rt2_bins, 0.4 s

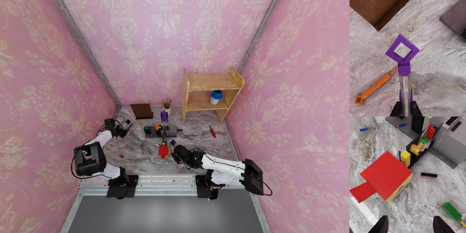R 171 -58 126, 51 46 -72, 68 -74 1, 53. L 367 362 91, 58 -17 -79, -57 -78 -25, 13. Camera -111 -54 898, 62 0 -79, 0 -100 0

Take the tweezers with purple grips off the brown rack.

0 95 127 109 131 123 97 99 108 144 119 144 154 103 255
